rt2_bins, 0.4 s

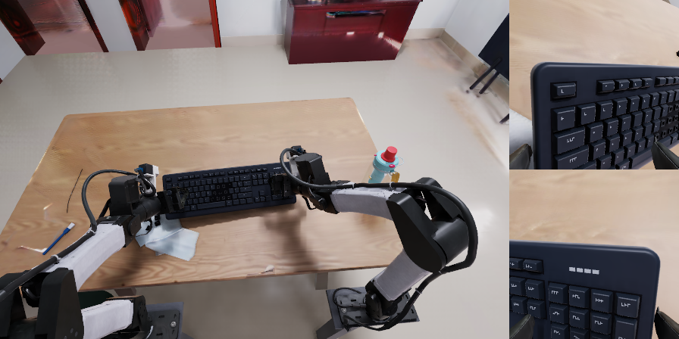R 383 -113 88, 70 36 -62, 26 -93 -26, 92. L 337 238 110, 71 -40 -58, -16 -89 42, 92. Camera -122 11 798, 61 -4 -79, -7 -100 -1

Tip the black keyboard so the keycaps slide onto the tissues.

0 127 97 123 126 162 130 0 125 97 120 127 163 130 0
